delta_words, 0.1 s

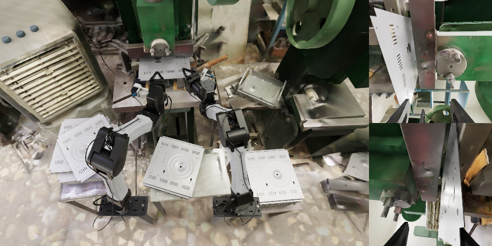R 1 766 739, -60 -9 79, -2 99 10, 56. L -123 709 656, -7 6 100, 3 -100 6, 51. Camera 966, 0 86 51, 100 0 0

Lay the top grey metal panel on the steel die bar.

R left 1 down 30 near 1 tipnear 5 tipright 1 open 1 L right 7 down 10 tipaway 1 ccw 1 tipright 1 close 1
